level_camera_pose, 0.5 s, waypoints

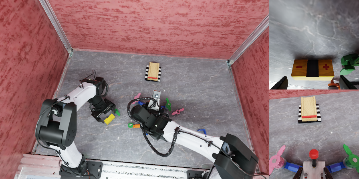R 101 705 298, 18 52 84, 97 2 -22, 29. L -140 789 248, 28 91 -29, 70 1 72, 75. Camera 827, 1 88 47, 100 -1 0
R525676325518552584597502478029 L465697312528591471570501572075

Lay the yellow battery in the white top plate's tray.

R525676325518552584597502478030 L466702311529591470570501571076
